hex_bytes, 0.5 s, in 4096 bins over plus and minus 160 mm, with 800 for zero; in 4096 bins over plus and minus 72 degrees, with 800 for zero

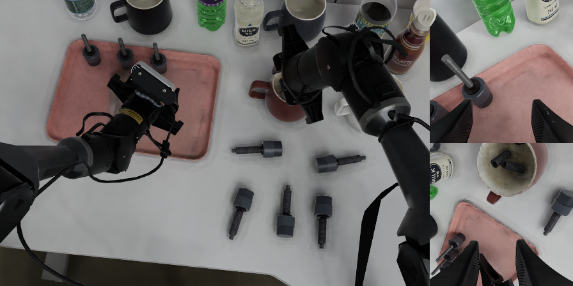R 109 759 378, -23 92 31, 31 37 -88, 29. L -96 879 430, 31 54 78, 80 29 -52, 49. Camera 950, 0 94 34, 100 0 0

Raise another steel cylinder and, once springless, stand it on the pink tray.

3DC83448388D64D83EB4B87CA2E65566F7C5BB47EF
